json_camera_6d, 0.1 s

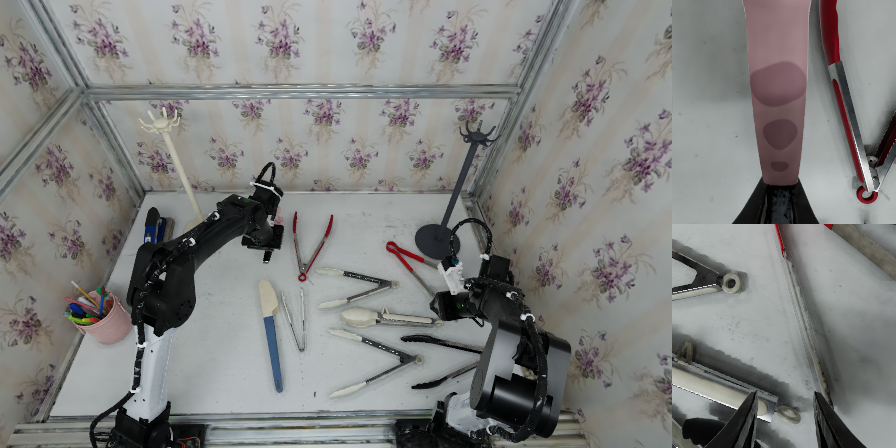R 269 207 915, -30 23 93, 94 -7 32, 39. L -187 60 1006, 3 36 93, 99 9 -6, 15. Camera 891, 2 -65 -76
{"right": {"position": [0.269, 0.207, 0.915], "rotation": [-0.138, -0.972, 0.192, 0.944, -0.070, 0.323], "gripper": 0.039}, "left": {"position": [-0.187, 0.060, 1.006], "rotation": [0.110, -0.928, 0.355, 0.994, 0.093, -0.064], "gripper": 0.015}}

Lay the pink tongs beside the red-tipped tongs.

{"right": {"position": [0.282, 0.195, 0.911], "rotation": [-0.284, -0.959, 0.008, 0.894, -0.261, 0.365], "gripper": 0.040}, "left": {"position": [-0.192, 0.046, 1.002], "rotation": [0.071, -0.941, 0.332, 0.997, 0.067, -0.023], "gripper": 0.000}}
